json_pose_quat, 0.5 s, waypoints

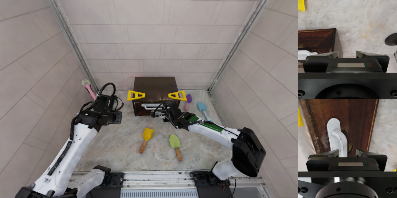R 379 -52 171, 73 22 -64, -66 1 -75, 36. L 288 244 248, 54 -6 -84, 10 100 -1, 36. Camera -51 60 811, 64 -1 -77, -1 -100 0
{"right": {"position": [0.379, -0.052, 0.171], "rotation": [0.364, -0.670, 0.609, -0.217], "gripper": 0.036}, "left": {"position": [0.288, 0.244, 0.248], "rotation": [0.285, 0.046, 0.957, -0.017], "gripper": 0.036}}

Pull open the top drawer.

{"right": {"position": [0.403, -0.041, 0.157], "rotation": [0.370, -0.674, 0.603, -0.213], "gripper": 0.037}, "left": {"gripper": 0.037}}
